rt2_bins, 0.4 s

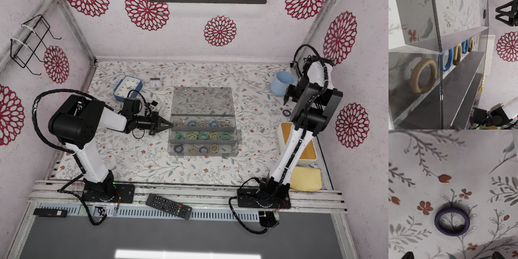R 416 -476 63, 1 -1 -100, -40 -91 1, 59. L 292 81 54, 11 -94 -33, 3 -33 94, 0. Camera -178 -43 831, 50 2 -86, 3 -100 0

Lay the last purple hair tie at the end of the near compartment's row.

0 127 128 128 128 128 128 92 128 128 128 128 128 128 255
